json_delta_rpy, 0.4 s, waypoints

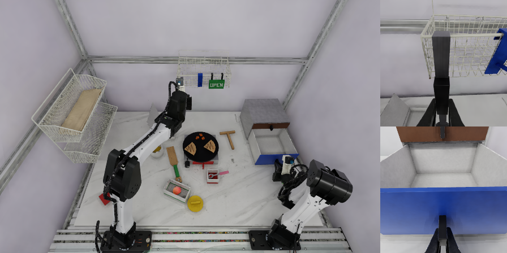R 337 -410 47, 96 4 -29, 4 -100 0, 8. L 552 84 333, 98 -6 -17, -6 -100 2, 13. Camera -126 54 890, 65 -1 -76, 0 -100 1

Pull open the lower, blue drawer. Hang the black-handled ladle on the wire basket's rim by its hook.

{"right": {"position": {"x": -3.1, "y": -0.1, "z": 0.0}, "rotation": {"roll": 0.0, "pitch": 0.4, "yaw": -0.1}, "grip": 0.01}, "left": {"position": {"x": 9.4, "y": -12.0, "z": 12.8}, "rotation": {"roll": -1.0, "pitch": 0.3, "yaw": 2.4}, "grip": 0.00}}
